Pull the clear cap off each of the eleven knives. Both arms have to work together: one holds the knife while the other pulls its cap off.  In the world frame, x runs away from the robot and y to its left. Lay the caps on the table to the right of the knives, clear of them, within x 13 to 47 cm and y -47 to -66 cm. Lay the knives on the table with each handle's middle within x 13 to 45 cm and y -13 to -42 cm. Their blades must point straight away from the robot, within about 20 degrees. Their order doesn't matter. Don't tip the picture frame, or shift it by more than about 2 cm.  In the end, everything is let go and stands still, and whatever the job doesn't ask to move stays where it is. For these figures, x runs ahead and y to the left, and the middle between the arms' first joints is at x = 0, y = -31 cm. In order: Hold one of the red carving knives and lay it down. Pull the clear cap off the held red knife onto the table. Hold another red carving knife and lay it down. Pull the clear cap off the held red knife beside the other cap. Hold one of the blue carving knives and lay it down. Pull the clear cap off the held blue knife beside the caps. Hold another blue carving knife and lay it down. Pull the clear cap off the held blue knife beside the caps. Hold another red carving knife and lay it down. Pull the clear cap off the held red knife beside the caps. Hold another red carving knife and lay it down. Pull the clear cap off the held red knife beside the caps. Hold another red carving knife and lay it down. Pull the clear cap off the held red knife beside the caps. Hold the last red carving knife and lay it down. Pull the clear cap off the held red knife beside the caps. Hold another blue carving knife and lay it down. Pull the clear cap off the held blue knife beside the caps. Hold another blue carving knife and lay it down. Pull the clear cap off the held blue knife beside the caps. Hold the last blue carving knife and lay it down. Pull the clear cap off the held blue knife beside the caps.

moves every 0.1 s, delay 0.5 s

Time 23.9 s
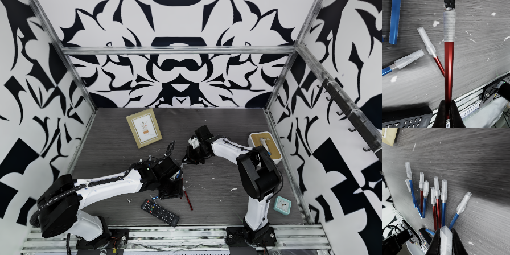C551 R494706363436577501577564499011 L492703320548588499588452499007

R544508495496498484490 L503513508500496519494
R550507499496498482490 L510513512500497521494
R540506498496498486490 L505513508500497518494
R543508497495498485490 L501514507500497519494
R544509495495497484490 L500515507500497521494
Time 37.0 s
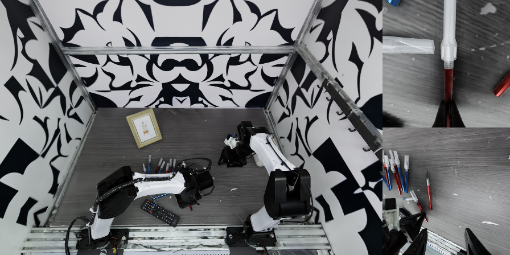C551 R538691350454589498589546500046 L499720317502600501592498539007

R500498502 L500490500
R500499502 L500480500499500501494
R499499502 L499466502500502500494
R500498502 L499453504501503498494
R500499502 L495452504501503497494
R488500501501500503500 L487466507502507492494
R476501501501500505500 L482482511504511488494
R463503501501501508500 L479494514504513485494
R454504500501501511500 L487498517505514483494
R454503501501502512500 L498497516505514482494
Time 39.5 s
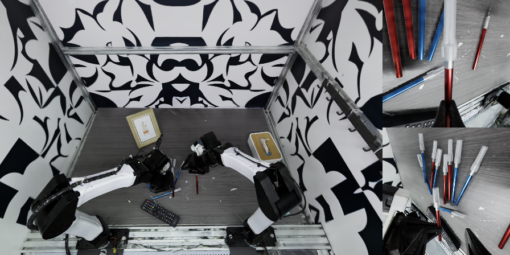C551 R494696346428569496569572500046 L481705327550587500586450508007

R487511507502502500500 L506495505503502495494
R489511507502502500500 L506496505503502495494
R489512506 L506496505503502496494
R488513506 L506495505503502496494
R488513505 L505495505503502496494
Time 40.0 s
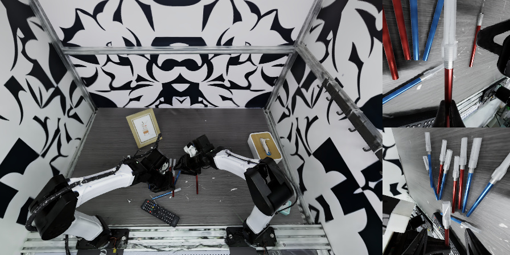C551 R485700347424565496565576499046 L482704327553585499585447504007

R488513505 L505495505503502496494
R491510505502502500500 L506495505503502496494
R493509506503502500500 L505495505503502496494
R495507505502502499500 L505495505503502496494
R495508504 L505495505503502496494
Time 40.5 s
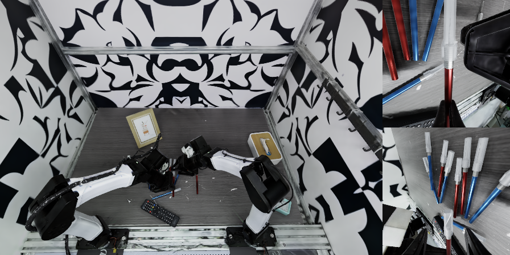C551 R482702347424565497565576499046 L482704327553585499585447504007

R496509504 L505495505503502496494
R496508503 L505495505503502496494
R496508504 L505496505502502496494
R496508504 L504497504502501497494
R496508504 L503498503
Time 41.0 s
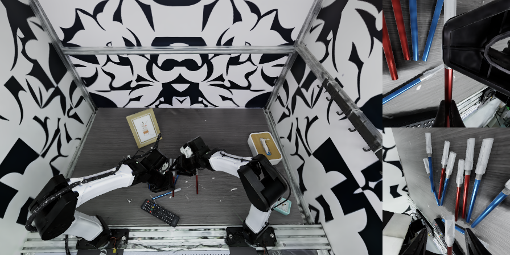C551 R481702348423564497564577499046 L482704327553585499585447504007

R496508504 L502499502
R496508504
R496506503
R497503503
R498499503
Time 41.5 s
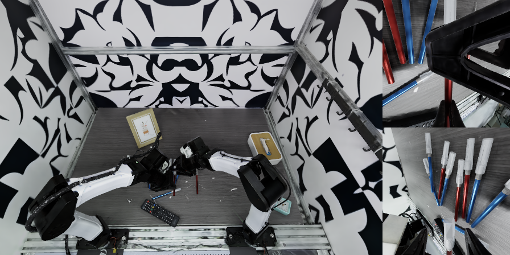C551 R481702347423564497564577499046 L483703328556583500583444502007

R499499502
hold
hold
hold
R499499501501500501460
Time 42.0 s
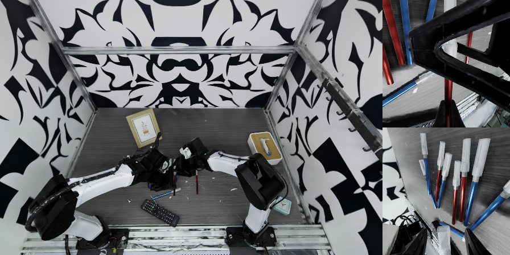C551 R480705348425566498566575498046 L483703328556583501583444502007

R500500501501500501460
R500500501501500500475
R500500500500500500490
R500500500499501500490
R500500500499501500490
R500500504 L500501497
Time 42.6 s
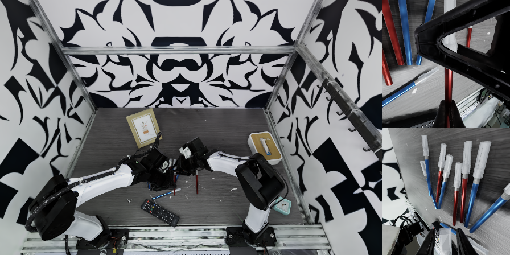C551 R480705348424565499565576499018 L484703329556583501583444501007

R500500507 L500501494
R500500513 L500501489
R500499520 L500500486
R500497525 L500499481
R502497531 L502498477
R518498528500503495490 L507500485500502503494
R531499518500500490490 L510502499500500507494
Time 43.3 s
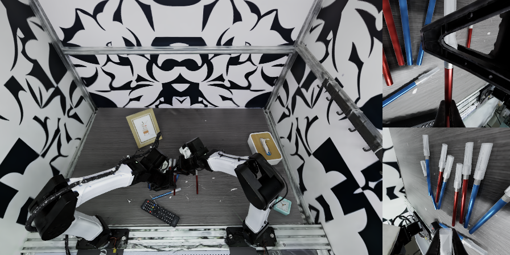C551 R480705348424565498565576501011 L483703329556583501583444502007

R529500508500499490490 L507503505500498508494
R536503506499499487490 L510505509500498512494
R540504505499498484490 L509508509499498515494
R543502507500498483490 L511510510499498517494
R548502509500498482490 L510512511499498519494
